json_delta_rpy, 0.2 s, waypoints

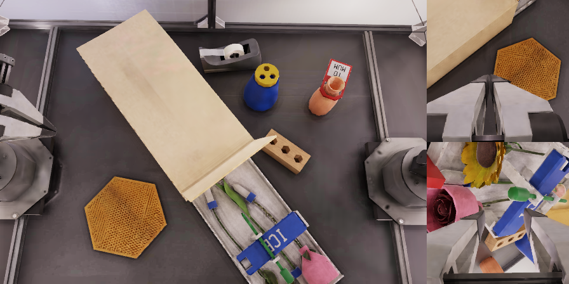R -259 -201 126, 52 40 -76, 18 82 55, 34. L 1 225 342, 0 -57 -82, -100 0 0, 0. Camera -148 -5 773, 30 0 -95, 1 -100 1

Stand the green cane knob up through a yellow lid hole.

{"right": {"position": {"x": 13.3, "y": 12.2, "z": 1.9}, "rotation": {"roll": -10.9, "pitch": -5.7, "yaw": 14.1}, "grip": 0.57}, "left": {"position": {"x": -0.1, "y": 0.1, "z": -0.1}}}
